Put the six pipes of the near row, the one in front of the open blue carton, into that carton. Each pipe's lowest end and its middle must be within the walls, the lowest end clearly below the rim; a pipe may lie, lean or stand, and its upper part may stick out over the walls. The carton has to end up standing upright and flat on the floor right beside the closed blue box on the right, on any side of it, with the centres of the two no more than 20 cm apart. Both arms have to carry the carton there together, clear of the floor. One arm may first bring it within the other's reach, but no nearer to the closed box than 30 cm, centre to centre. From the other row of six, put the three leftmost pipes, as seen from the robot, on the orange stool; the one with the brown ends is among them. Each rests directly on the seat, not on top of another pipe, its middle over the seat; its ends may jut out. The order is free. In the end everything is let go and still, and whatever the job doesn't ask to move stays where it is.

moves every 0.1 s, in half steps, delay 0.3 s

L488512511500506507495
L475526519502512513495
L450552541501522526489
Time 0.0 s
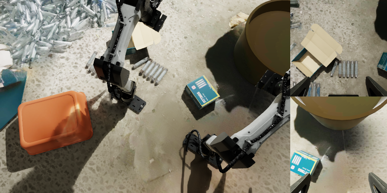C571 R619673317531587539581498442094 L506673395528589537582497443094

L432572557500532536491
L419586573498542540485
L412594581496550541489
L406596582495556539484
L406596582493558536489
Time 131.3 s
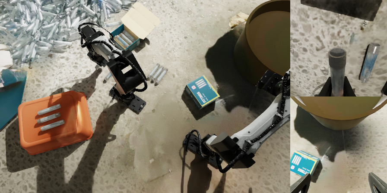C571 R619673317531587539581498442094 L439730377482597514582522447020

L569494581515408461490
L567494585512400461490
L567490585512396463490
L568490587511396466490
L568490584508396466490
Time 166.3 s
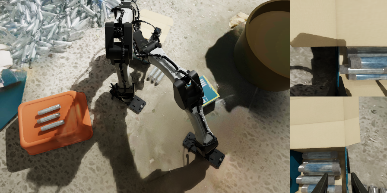C571 R508726396525574562589508456038 L479735405505600497590494456003

R505502497 L499496506
R505502497 L499496506
R505502497 L499496506
R505502497 L499496506
R504502495 L499496506
R504502495 L499498506
R502502496 L499498506
R502502496 L499498506
R522506507498494497500 L494500502500498500498
R539512515498490497500 L489500498498494501498
R538522518497490495500 L489500498
R534520518496492498500 L492500498
R517508522499494503500 L492500498
R506520516497494502500 L492500498
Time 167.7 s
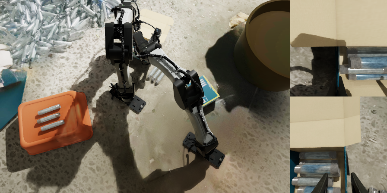C571 R510729396526574562590505456038 L479735405505600498590494456003

R503536512493494500500 L492500498
R504550514492496498500 L492500498
R506550516492496498491 L493500500
R507542514493496500491
R503536505490496499483
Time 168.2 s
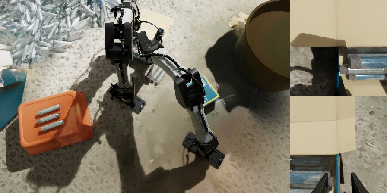C571 R514732398528574561590502457038 L479735405505600498590494456003

R498534501490496499487
R501532497490496499477
R504530492487496499484
R502528492488496501500
R502524492489498502500 L506500501
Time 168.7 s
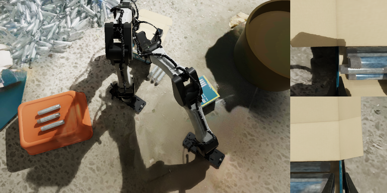C571 R513735401528573562590503456011 L478735404504600497590495458003

R502524492491498504500 L504500502
R503524493491498504500 L504500502
R503524493491498504498 L506500501
R502524492491498504498 L504500502
R502524492491498504498 L504500502
R502524492491498504498 L504500502
R502524492491498504498 L504500502
R502524492491500504498 L504500502
R502524492491500504498 L504500502
R502522492492500503498 L504500502
R502522492492500503498 L504500502
R502522492492500503498 L504500502
R502522492491500504498 L504500502
R502522492492500503498 L504500502
R502522492492500503498 L504500502
R501520494492500503498
R502522492492500503498 L504500502
R502520492492500503498
R500520493492500503498
R502520492492500503498
R502522492492500503498
R500520493492500503498
R500522493492500503499
R500522493492500503499
R500520493492500503499
R500520493492500503499
R500520493492500503499
R501490497497500502499 L494480499501498502498
R500458500500500500499 L487458499502496506498
R506432494500502500499 L495432496502498506498
R511416488500506500499 L503414493502500506497
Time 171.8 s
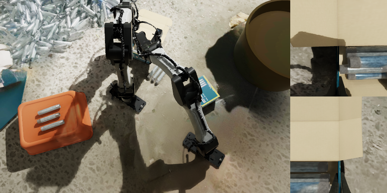C571 R513736401528574561591500458003 L478735405504600497590495458003

R544426461499518498499 L535424484502514506497
R575438436499532498499 L564438474502526506497
R600458409497544499499 L594460461501536504497
R606468400497548499498 L604472457501540504497
R603474402501550497498 L608478459502542503497
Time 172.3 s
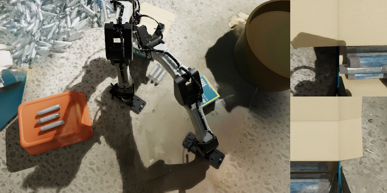C571 R516726402530573561588502453003 L481725407504600498588496453003

R601474406503550498498 L606478465505542504497
R600476409503550498498 L610480467507542503497
R599480407503550501498 L615486467504542502497
R595488408501548502498 L615494467501542504497
R590492408499548503498 L616500465499542506498
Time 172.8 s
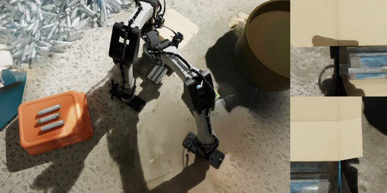C571 R536723385549574547569500428003 L504722401503600497569496428003

R577506417501542502498 L601516468501538504498
R566520427501538502498 L586530471501532504498
R540528449503524501498 L550540481502520503498
R524530467503514501498 L525542491502510503498
R511516483504506499498 L503526498
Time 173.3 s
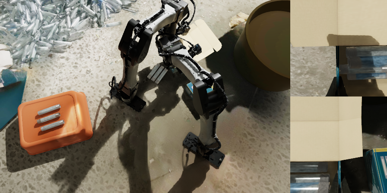C571 R555724370561574529543500410003 L529722395502600496544496410003

R505504489 L493516500
R503498491 L491510501504496502497
R502496489 L491510501502496503497
R502496489 L491510501502496503497
R502496489 L490510499502496503498
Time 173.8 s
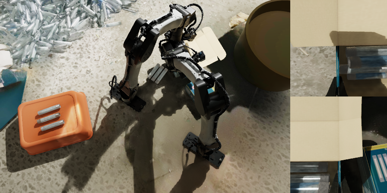C571 R558729366563574524536500407003 L535727392501600495536495407003

R502496489 L490510499502496503498
R502496489 L490510499502496503498
R502496489 L490510499502496503498
R502496489 L489510498502496503498
R502494489 L492508498503496505497
R503492491 L490506499503496505497
R502492492 L490506499503496505497
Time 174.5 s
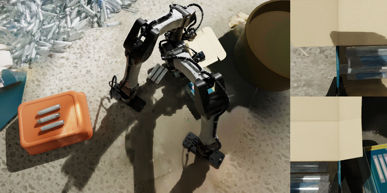C571 R559729366563574524535500406003 L535727392502600496535495407003

R502492492 L488506501503494505497
R507500486 L494514494503494505497
R513508479 L498524489503494505497
R515514476 L503532486503494505497
R516516477 L504534488503494505497
R515516483 L500536493505494504497
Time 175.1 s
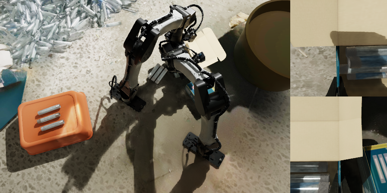C571 R559731364563574524535501406003 L536729391502600495535495406003

R512518489 L498540497505492504497
R508516494 L494538502505492504497
R506512498 L492534506505494504497
R503506501 L491528508505494504497
L492522510505494504497
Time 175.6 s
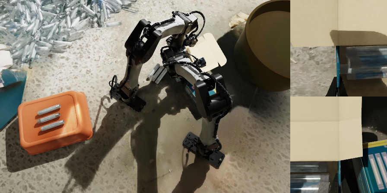C571 R561736361563574524535501406003 L538734388502600495535495406003

L492518510505496504497
R502496503 L492518510505496504497
R502496503 L492518510505496504497
R501496502 L492518510505496504497
R501496502 L492518510505496504497
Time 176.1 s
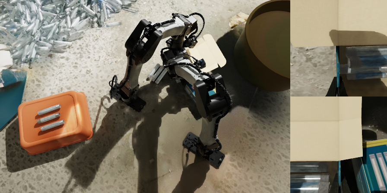C571 R561737361563574524535500406003 L538735387502600494535494407003

R501496502 L492518510505496504497
R502496503 L491516511506496506497
R501494504 L491512511506496506497
R501492504 L492510513506496506497
R502492506 L490510514506496506497
R502492506 L490510514506496506497
R502492506 L492510513506498506497
R502492506 L492508513506498506497
R502492506 L492508513506498506497
R502492506 L492508513506498506497
R502492506 L492508513506498506497
R501492504 L492508513506496506497
R501492504 L492508513506498506497
R501492504 L492508513506498506497
R501492504 L492508513506498506497
R501492504 L492508513506498506497
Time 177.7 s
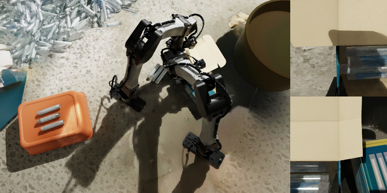C571 R561738360563574524536499407003 L538736387502600493536493407003

R501492504 L492508513506498506497
R499492506 L492506513506498506497
R499496506 L492510513506498506497
R499500506 L492514513506498506497
R501502504 L492516513506498506497
R502504506 L492518513505498504498
R502504506 L492518513505498504497
R501504504 L492518513506498506498
R501502504502502499514 L492518513506498506514
R501502504502502499514 L492518513505498504513
R501502504502502499510 L492518513506498506509
L485514503503502508500
R503502501 L483514499502504511500
R503502498495498496500 L482512498502506511500
R498482497502496499500 L476490497506504506500
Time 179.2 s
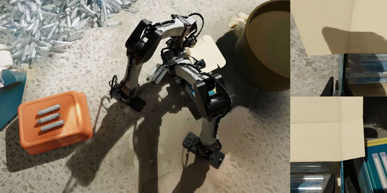C571 R561738361562574525535503406015 L539737389505600495539494408015

R492460496507494500500 L472470494512504499500
R484418491519490507500 L462426494522502490500
R478382486529488512500 L456380496533500481500
R477374472532486512500 L454364507538496477500
R477388462528484510500 L449374517535492481500
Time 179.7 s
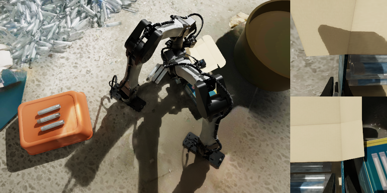C571 R560736361561574527534506406015 L538737388507600497540494408015

R488430460515486504500 L450422514524492493500
R494460466507490500500 L454460507514494503500
R497486478499492496500 L464484497506500508500
R497500485496492493500 L471492493505502511500
R498504489494494494500 L473494489505504511500
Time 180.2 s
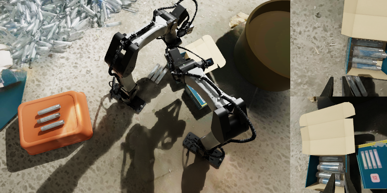C571 R557712358552571547537532413015 L534714392526595518546504411015

R499502491494494494500 L477494487505504511500
R497502492496494493500 L477494487504504509500
R497502492496494493500 L477494487504504509500
R497502492496494493500 L477494487504504509500
R499502491496494493500 L477494487504504509500
R499502491496494493500 L477494487504504509500
R500500493496494493500 L479494487502506511500
R498496494497496495500 L484500491501504509500
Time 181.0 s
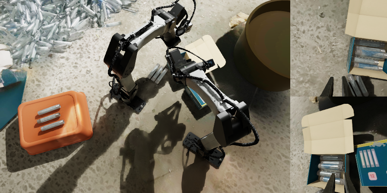C571 R557712356551571549537533413015 L532713393526595519548505412015

R498496494497496495500 L489504495500504507500
R499496496497496495500 L494502499501504504500
R499496496497496495500 L496502498501506504500
R499496496497496495500 L498502497501506504500
R499496496497496495500 L498502497501506504500
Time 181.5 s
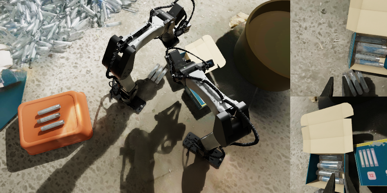C571 R557712356551571548538532413015 L530712392524595521548507413015

R499496496497496495500 L499502498501504504500
R499496496497496495500
R499496496497496495500
R502496496497496495500
R502496496497496495500
R505496497
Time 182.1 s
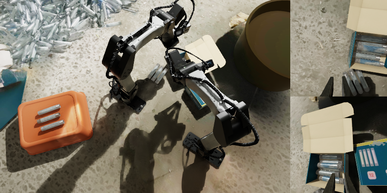C571 R556712356551571549538532413015 L529712392523595521548507413015

R505496497
R505496497
R504496495
R505496497
R503498498
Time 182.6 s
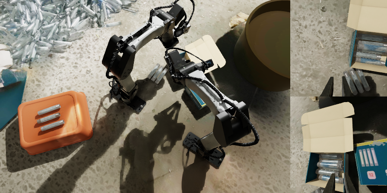C571 R556712356551571549539531413015 L529712392522595520547508412015

R503498498
R503498498
R503498498
R503498498
R503498498
R503498498
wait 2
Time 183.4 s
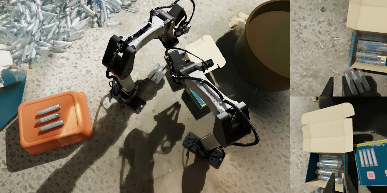C571 R556712356551571549540531414015 L529712392522595520547508412015

hold
hold
hold
hold
hold
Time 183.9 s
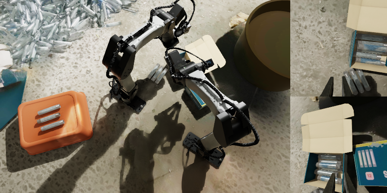C571 R557712355551571548541529413015 L529712392522595520547508412015

hold
hold
hold
hold
hold
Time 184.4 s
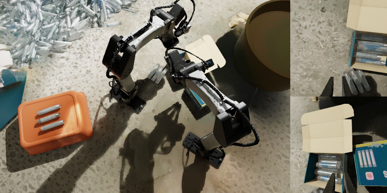C571 R557712355551571548541530414015 L529712392522595520547508412015

done
